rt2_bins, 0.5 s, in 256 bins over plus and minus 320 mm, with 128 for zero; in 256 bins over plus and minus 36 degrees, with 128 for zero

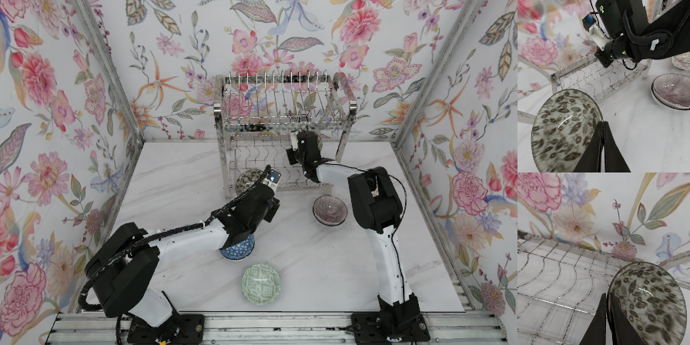R 616 -94 106, 90 13 -43, 23 -95 21, 6. L 336 23 178, 83 -33 -45, -46 -86 -21, 5. Camera -168 60 870, 65 -1 -76, -1 -100 0

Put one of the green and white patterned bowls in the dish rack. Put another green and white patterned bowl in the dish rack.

0 128 127 128 128 128 127 166 128 128 128 128 128 128 255
